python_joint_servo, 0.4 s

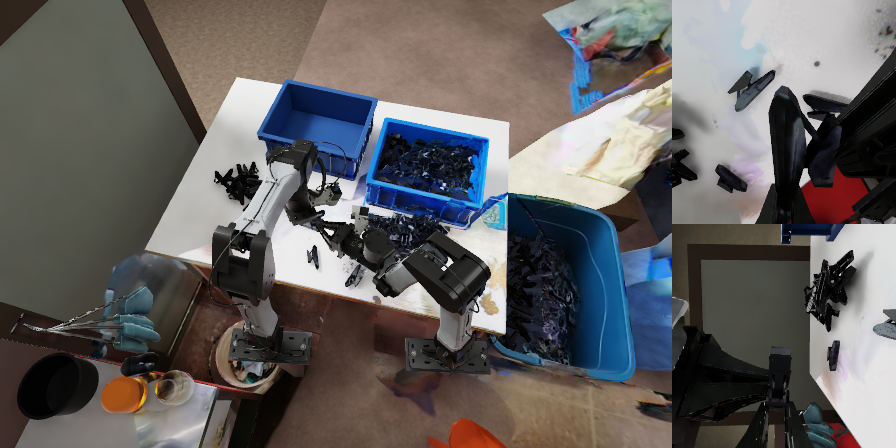R joints 45 108 30 77 -12 90, 292 113 132, 54 84 -2, -2 -1 -100, 13. L joints -12 99 86 -78 0 51, 304 166 137, -1 1 -100, -89 -45 1, 10. Camera -133 43 959, 46 3 -89, 5 -100 -1
right.servo_j([0.779, 1.885, 0.524, 1.336, -0.218, 1.575])
right.gripper.move(0.013)
left.servo_j([-0.211, 1.733, 1.509, -1.364, -0.009, 0.895])
left.gripper.move(0.010)

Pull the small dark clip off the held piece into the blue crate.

right.servo_j([0.789, 1.884, 0.519, 1.340, -0.209, 1.575])
right.gripper.move(0.000)
left.servo_j([-0.211, 1.733, 1.509, -1.363, -0.022, 0.895])
left.gripper.move(0.000)
